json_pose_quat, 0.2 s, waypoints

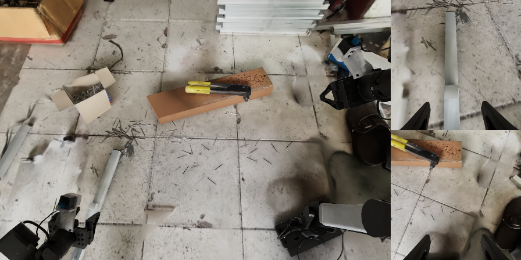R 271 -403 309, 47 1 -88, 0 -100 -1, 63. L 258 317 73, 59 -40 -70, -55 -84 2, 63. Camera 70 47 814, 41 -15 -90, -35 -94 0
{"right": {"position": [0.271, -0.403, 0.309], "rotation": [0.006, -0.971, 0.003, -0.241], "gripper": 0.063}, "left": {"position": [0.258, 0.317, 0.073], "rotation": [0.120, 0.884, -0.259, 0.370], "gripper": 0.063}}

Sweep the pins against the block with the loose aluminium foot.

{"right": {"gripper": 0.064}, "left": {"position": [0.256, 0.315, 0.043], "rotation": [0.122, 0.885, -0.261, 0.365], "gripper": 0.062}}
